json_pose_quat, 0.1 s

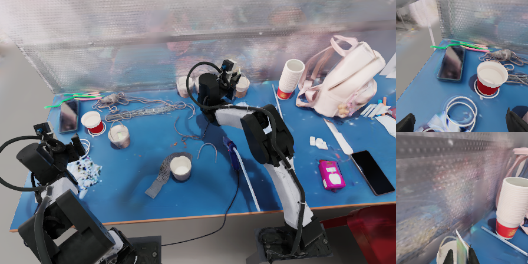R 577 -148 163, 68 -73 -3, -73 -68 0, 12. L 339 461 153, 90 25 -37, 27 -96 1, 88. Camera -95 36 828, 54 -2 -84, -7 -100 -1
{"right": {"position": [0.577, -0.148, 0.163], "rotation": [0.277, 0.658, -0.285, 0.640], "gripper": 0.012}, "left": {"position": [0.339, 0.461, 0.153], "rotation": [0.073, -0.819, -0.114, -0.557], "gripper": 0.088}}

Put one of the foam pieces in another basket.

{"right": {"position": [0.580, -0.136, 0.160], "rotation": [0.288, 0.657, -0.276, 0.639], "gripper": 0.009}, "left": {"rotation": [0.073, -0.820, -0.114, -0.557], "gripper": 0.087}}
